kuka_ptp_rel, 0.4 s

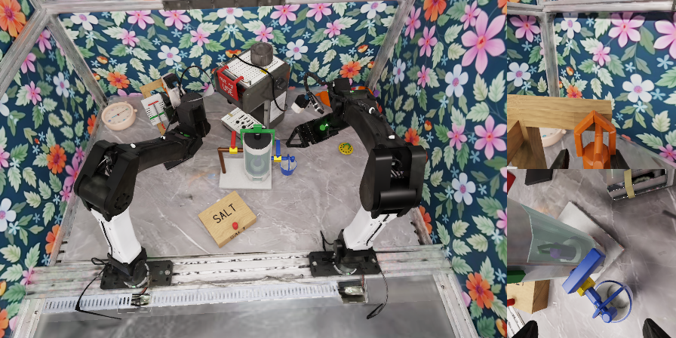R joints 1 93 79 -61 -40 -25, 335 -191 181, 15 64 -76, 57 -68 -46, 73. L joints -31 105 67 39 -67 -2, 479 199 267, 81 59 0, 59 -81 1, 29. Camera -188 -35 875, 53 -2 -85, -5 -100 -1

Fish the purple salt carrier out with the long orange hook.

R: PTP_REL {A1 3.81, A2 4.62, A3 8.02, A4 -5.69, A5 6.71, A6 17.34}
R: GRIP(74.2)
L: PTP_REL {A1 -0.05, A2 0.13, A3 0.04, A4 0.03, A5 -0.05, A6 0.01}
L: GRIP(30.2)
